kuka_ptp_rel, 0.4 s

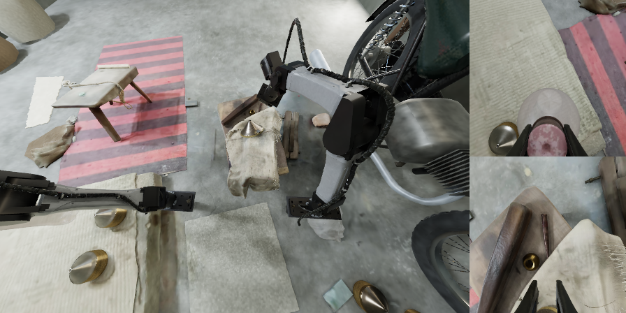R joints 26 120 103 -46 8 48, 471 -106 394, 46 7 -88, -34 -91 -25, 20. L joints 104 120 125 -63 11 16, -91 818 502, 7 55 -83, 100 -10 2, 33. Camera -39 5 884, 40 4 -92, 5 -100 -3

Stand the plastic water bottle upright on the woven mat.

R: GRIP(21.2)
L: PTP_REL {A1 7.68, A2 3.90, A3 -1.66, A4 11.03, A5 1.28, A6 3.00}
L: GRIP(0.0)
